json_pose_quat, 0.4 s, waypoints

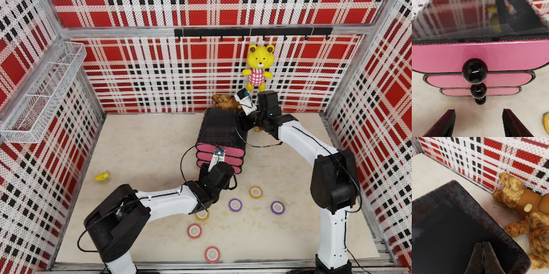R 557 -76 196, 67 50 -55, 61 -80 1, 0. L 357 14 133, 84 -17 -51, -23 -97 -5, 53. Camera -124 61 896, 63 -1 -77, -1 -100 0
{"right": {"position": [0.557, -0.076, 0.196], "rotation": [0.145, -0.834, -0.285, -0.449], "gripper": 0.000}, "left": {"position": [0.357, 0.014, 0.133], "rotation": [0.036, 0.862, -0.110, 0.493], "gripper": 0.053}}

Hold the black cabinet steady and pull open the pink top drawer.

{"right": {"position": [0.553, -0.077, 0.181], "rotation": [0.145, -0.847, -0.285, -0.425]}, "left": {"position": [0.361, 0.016, 0.162], "rotation": [0.054, 0.843, -0.092, 0.527], "gripper": 0.052}}
